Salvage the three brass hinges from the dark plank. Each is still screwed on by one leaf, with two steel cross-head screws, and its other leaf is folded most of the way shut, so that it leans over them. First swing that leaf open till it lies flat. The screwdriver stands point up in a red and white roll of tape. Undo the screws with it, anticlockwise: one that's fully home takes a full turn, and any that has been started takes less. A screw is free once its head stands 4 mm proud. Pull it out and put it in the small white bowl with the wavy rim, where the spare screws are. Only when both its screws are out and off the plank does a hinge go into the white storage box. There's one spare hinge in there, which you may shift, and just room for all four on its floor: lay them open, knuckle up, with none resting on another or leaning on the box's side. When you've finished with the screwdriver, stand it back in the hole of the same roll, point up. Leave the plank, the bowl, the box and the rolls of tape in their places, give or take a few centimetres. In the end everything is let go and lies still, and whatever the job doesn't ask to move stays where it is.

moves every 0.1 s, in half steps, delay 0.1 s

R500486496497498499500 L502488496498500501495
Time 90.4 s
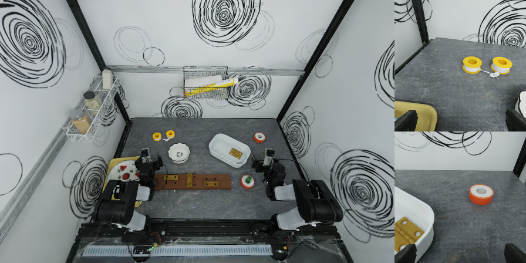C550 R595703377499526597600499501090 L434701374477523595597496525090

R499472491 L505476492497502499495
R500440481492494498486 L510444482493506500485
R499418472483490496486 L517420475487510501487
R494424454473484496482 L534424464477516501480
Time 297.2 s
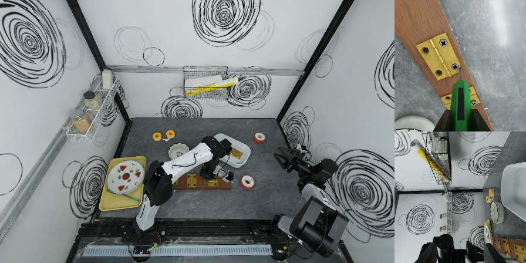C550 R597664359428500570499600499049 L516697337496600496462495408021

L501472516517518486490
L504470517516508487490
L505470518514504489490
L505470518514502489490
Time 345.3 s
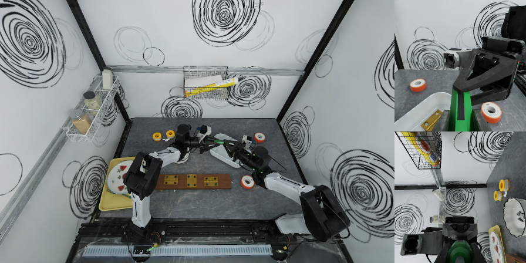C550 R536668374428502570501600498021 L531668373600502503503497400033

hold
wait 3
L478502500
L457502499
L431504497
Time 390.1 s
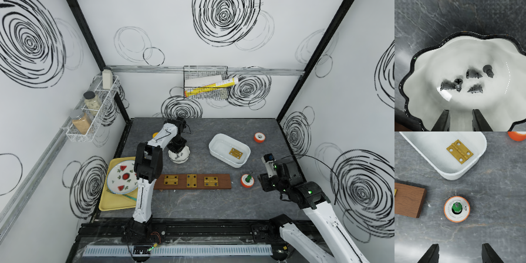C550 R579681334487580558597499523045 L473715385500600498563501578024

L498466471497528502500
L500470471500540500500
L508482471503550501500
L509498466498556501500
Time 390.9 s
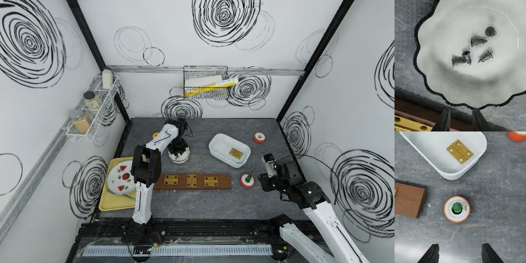C550 R579681334487580558597499523045 L474710376499600495587503549024

L513502480504560500500
L512502482504560500500
L511506481504558500500
L510508479503558498500
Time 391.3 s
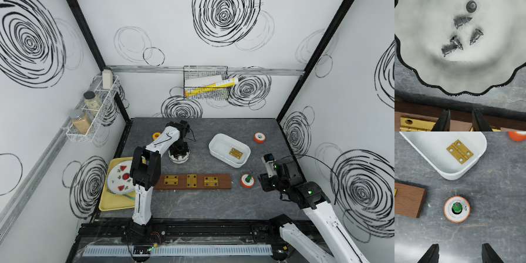C550 R579681334487580558597499523045 L477710372498600496597503523024

L510508479503558498500
L513506480503560498500
L514506481503560498500
L515506479503560498500
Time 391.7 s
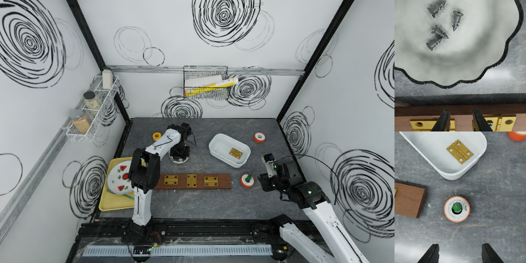C550 R579681334487580558597499523045 L478710368498600496600502497024

L515508479503560498500
L515508479503558498500
L515508479503558498500
L513508480503558498500
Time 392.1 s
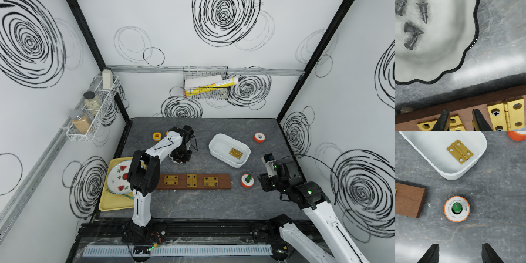C550 R579681334487580558597499523045 L481711365498600497595501469024

L513506480503560498500
L513506480503560498500
L515508479503560498500
L515508479502558499500
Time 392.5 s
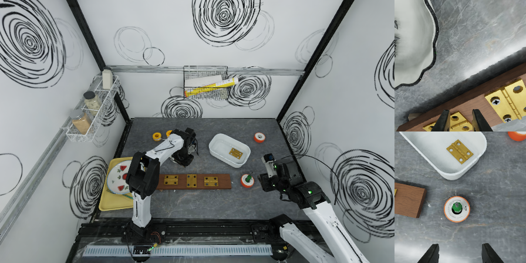C550 R579681334487580558597499523045 L483711361497600497583501445024

L515510479502558499500
L515508479503558498500
L512510478503558498500
L512510478502558496500
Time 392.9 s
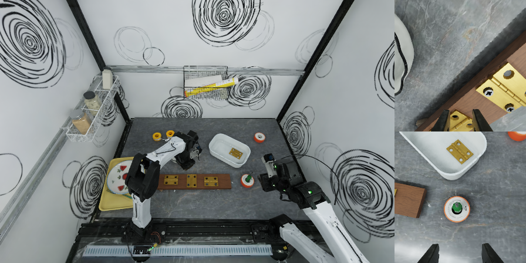C550 R579681334487580558597499523045 L486711357497600498565501424024

L514514481502556496500
L512520482501556497500
L514524481501556497500
L514524484501554497500
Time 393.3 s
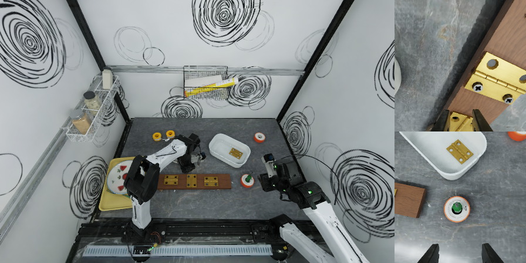C550 R579681334487580558597499523045 L487712353497600499544500410024

L510518489502544496500
L509516492502538496500
L509516492502536496500
L511518488502538496500
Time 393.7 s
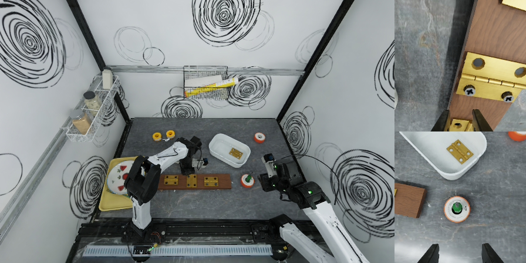C550 R579681334487580558597499523045 L489714351496600499524500403024

L508516490502530496500
L507514493502528496500
L508512495502526496500
L507512496502520496500
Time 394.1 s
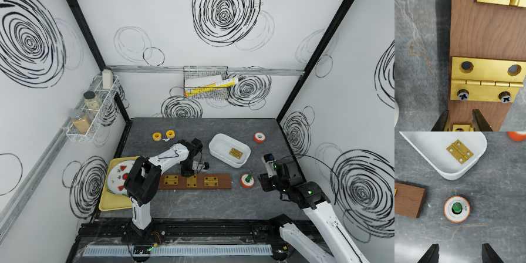C550 R579681334487580558597499523045 L490715350496600500511500401024

L504510495500514496500
L502508496500508496500
L502508496500506496500
L503508498
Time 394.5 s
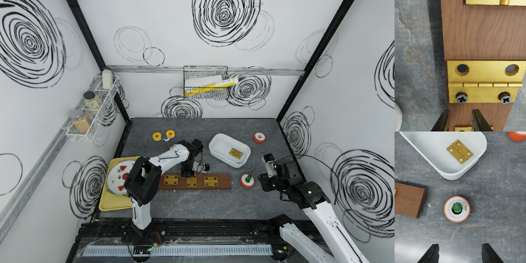C550 R579681334487580558597499523045 L490716350497600500505500400024

L502508496
L502508496
L502508496
L502508496
L502508496
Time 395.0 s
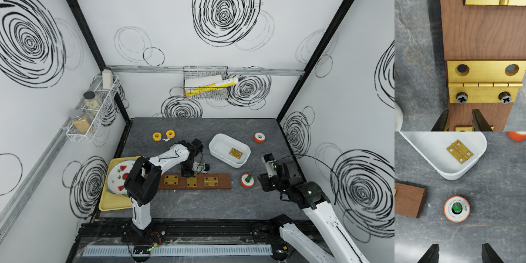C550 R579681334487580558597499523045 L490716350497600500504501400024

L503506498
L504504500
hold
hold
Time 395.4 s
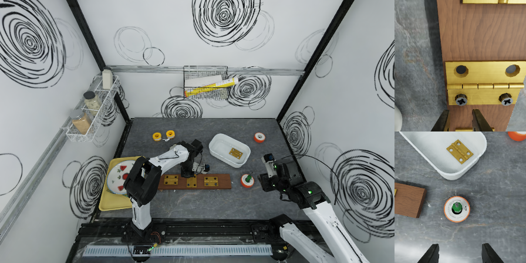C550 R579681334487580558597499523045 L490717350497600501503501400024

hold
hold
hold
hold
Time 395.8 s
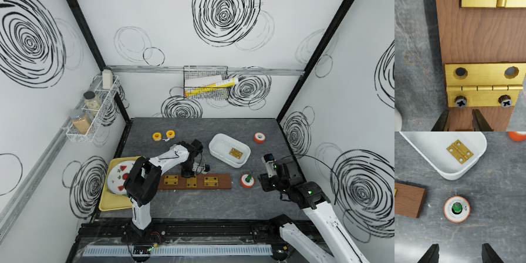C550 R579681334487580558597499523045 L491717349498600500503500400024

hold
L500502500
L503506501
L503512501
L500516500
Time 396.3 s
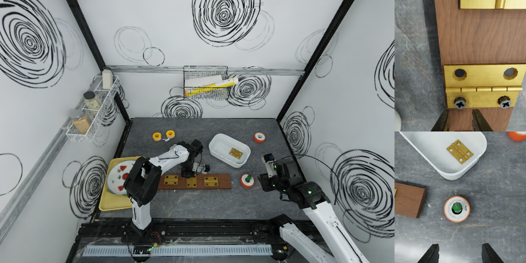C550 R579681334487580558597499523045 L491717349499600500503500400024

L498522501
L499524503
L502520503
L502518503
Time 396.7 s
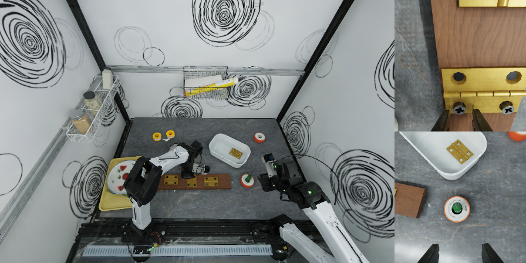C550 R579681334487580558597499523045 L491719349499600501503501400024

L501516502499500503495
L500516500498500504495
L499514498498500504495
L497514499498498504495
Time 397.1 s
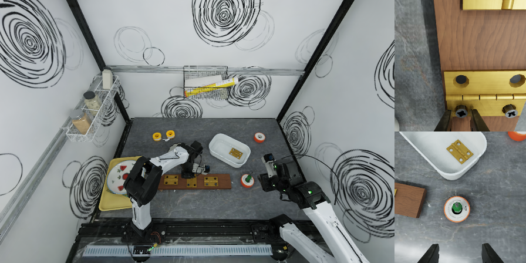C550 R579681334487580558597499523045 L491719350500600502503502400019

L497514499498498504495
L497514499498498504495
L497514499498500504495
L497514499498500504495
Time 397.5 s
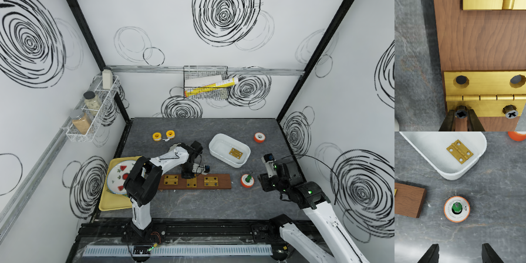C550 R579681334487580558597499523045 L491719350500600502503502400013

L497512499498498504495
L497512499498498504495
L497512499498498504495
L497508499498482504509
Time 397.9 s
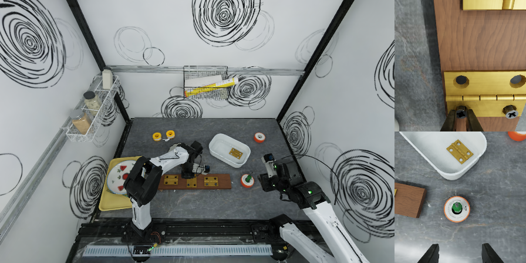C550 R579681334487580558597499523045 L491719350500600502503502400012

L497502499498466504500
L497498499497452502500
L497496499497444502500
L497494499497440502500
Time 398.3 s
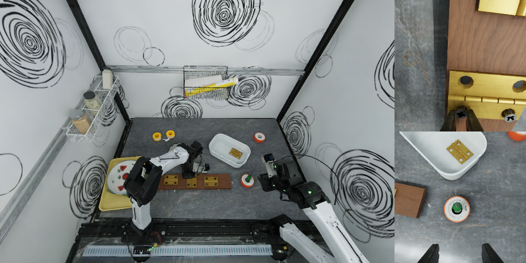C550 R579681334487580558597499523045 L491719350500600502516502401012

L499492498497438502500
L497488499497436502500
L497486499497436502500
L497482499497436502500
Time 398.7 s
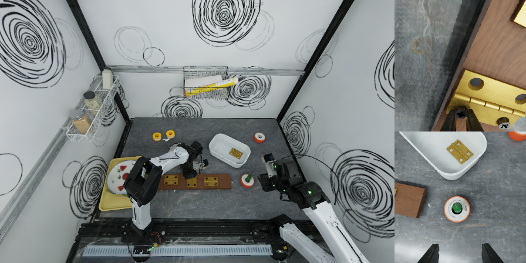C550 R579681334487580558597499523045 L491719350499600501543501410012

L499476498497436502500
L499470498498436504500
L499466498498436504500
L497472499499452503500
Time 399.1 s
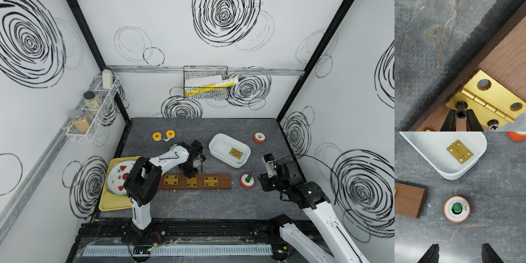C550 R579681334487580558597499523045 L490718350498600500567501426012

L497478499499470503500
L501482502501484502500
L502482503503490501500
L502482503
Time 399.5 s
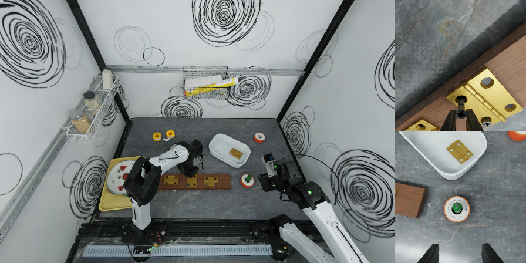C550 R579681334487580558597499523045 L490717349497600498578501437012

L502484503
L502484503
L502484503
L502484503
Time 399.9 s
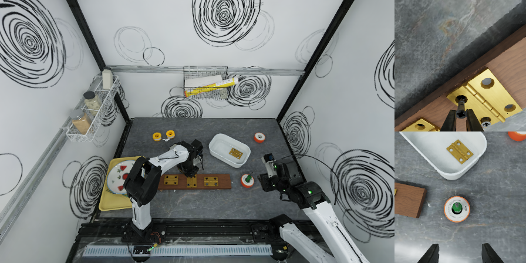C550 R579681334487580558597499523045 L490717349497600498579501438012

L502484503
L502484503
L503488505
L500494504
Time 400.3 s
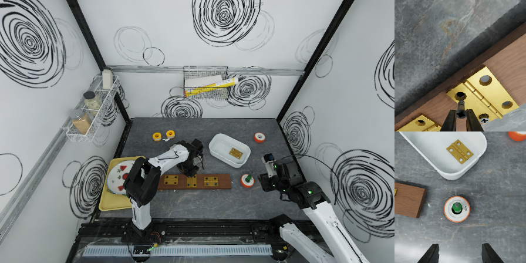C550 R579681334487580558597499523045 L490715349498600499579501439012

L499498503
hold
L498498504
L499498506
L500498504
L500498504
L500498504
L500498504
L499498506
L499498506
L500498504
L500498504
L498488508
L497478514
L489466538
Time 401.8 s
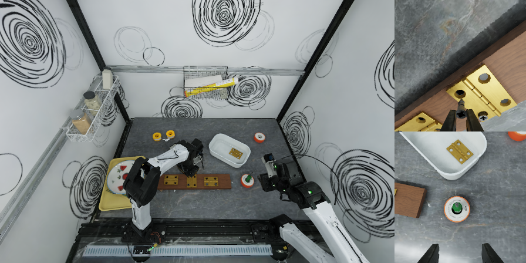C550 R579681334487580558597499523045 L490714349498600499579501439012

L479462559
L478478550
L468502554493502507500
L464526554488506510500
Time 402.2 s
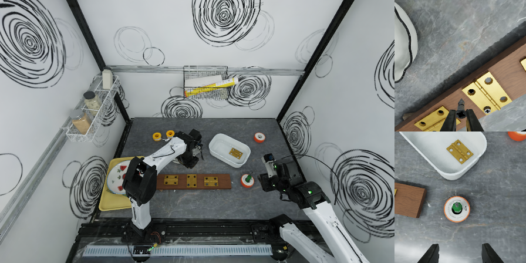C550 R579681334487580558597499523045 L490704358502600505580501440012

L465528563489506509500
L461526575491504508500
L462524577492504505500
L464524578492506505500
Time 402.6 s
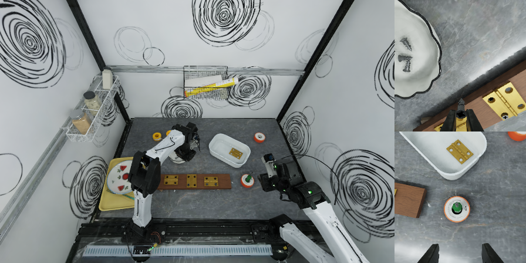C550 R579681334487580558597499523045 L486704369500600503580501440012

L462542574492506505500
L462554570490506506500
L470556553490506506500
L473572546490504506500
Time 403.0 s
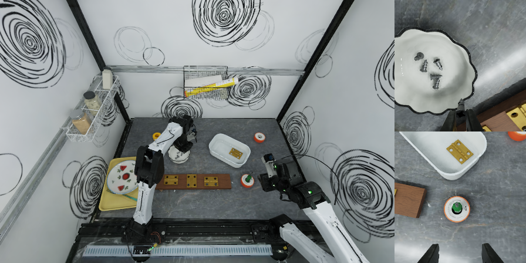C550 R579681334487580558597499523045 L482706382500600503580502440012

L474588541492504505500
L478578533492504505500
L480574532495504503500
L485562531
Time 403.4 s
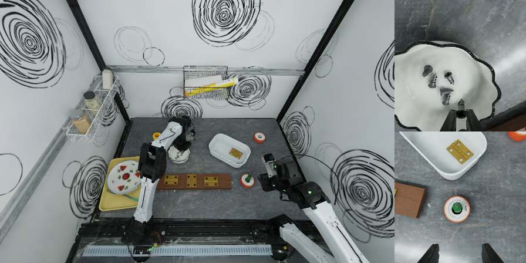C550 R579681334487580558597499523045 L479714386499600499579501439012

L488548526
L490542521
L491538515497500502514
L491536513497500502512
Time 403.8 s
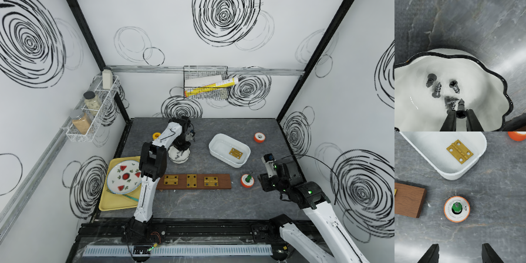C550 R579681334487580558597499523045 L479716388499600500579501438015

L490536511497500502506
L489538509
L489538509
L489538509
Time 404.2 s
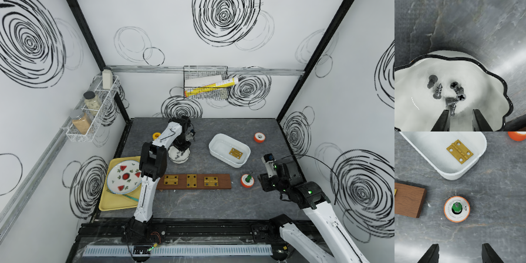C550 R579681334487580558597499523045 L479716389499600501579501438024

L491520504
L492504498
L497482481495506503500
L501464461495512503500
L507470436497526502500
L515474416499538503500
